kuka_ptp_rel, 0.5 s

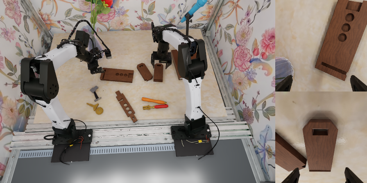R joints 15 127 105 -75 -3 23, 387 -181 64, -11 2 -99, -13 -99 0, 69. L joints -12 105 77 -41 20 67, 394 164 100, 27 -40 -88, -96 -17 -22, 94. Camera -191 -34 829, 47 -1 -88, -4 -100 -1

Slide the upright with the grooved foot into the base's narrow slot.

R: PTP_REL {A1 -0.01, A2 -0.49, A3 -0.19, A4 0.22, A5 0.25, A6 -0.07}
L: PTP_REL {A1 -4.65, A2 12.99, A3 17.67, A4 -15.29, A5 -3.21, A6 6.51}
